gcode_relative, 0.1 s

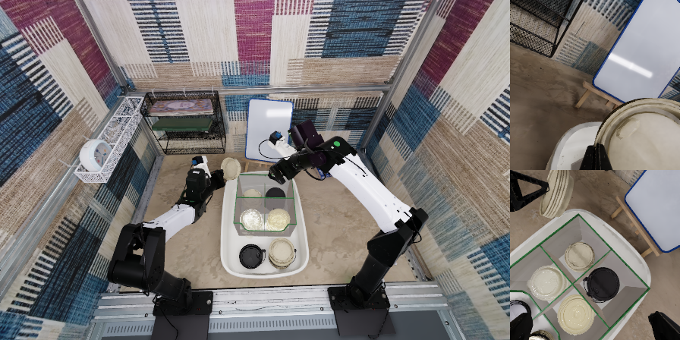R 354 -46 314, 45 44 -78, 70 -71 0, 92. L 440 183 196, 88 -35 -32, -11 -81 58, 3. Camera -138 43 891, 64 0 -77, -3 -100 -2

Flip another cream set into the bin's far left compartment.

T1 G91 G1 X3.3 Y1.7 Z1.5 A1.7 B0.9 C0.1 S92.1
T2 G91 G1 X-1.1 Y-8.7 Z1.7 A-0.6 B-1.2 C-0.3 S0.0
